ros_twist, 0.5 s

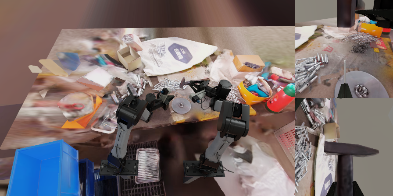R 442 -187 190, 60 80 -7, 11 0 99, 21. L 410 -84 91, 50 -86 -9, -86 -50 5, 1. Camera -161 48 946, 55 3 -83, 2 -100 -3

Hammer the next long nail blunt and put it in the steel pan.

right_twist: {linear: {x: -0.001, y: 0.000, z: 0.003}, angular: {x: 0.00, y: 0.01, z: 0.00}}
right_gripper: {position: 0.000}
left_twist: {linear: {x: -0.071, y: 0.198, z: 0.042}, angular: {x: 0.53, y: 0.69, z: 0.18}}
left_gripper: {position: 0.000}
